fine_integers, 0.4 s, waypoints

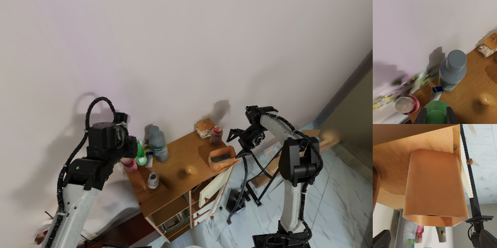R 393 -196 106, -12 58 -80, -98 -20 0, 93. L 344 234 324, 78 -17 -60, -20 -98 0, 19. Camera -47 47 866, 63 -3 -78, -8 -100 -3
39274,-19620,10619,-20572,16803,6740,9262,34365,23385,32380,27149,-2785,13545,1923

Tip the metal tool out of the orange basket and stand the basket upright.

39276,-19619,10619,-20572,16803,6739,9286,34062,24037,32691,27077,-2746,13838,0
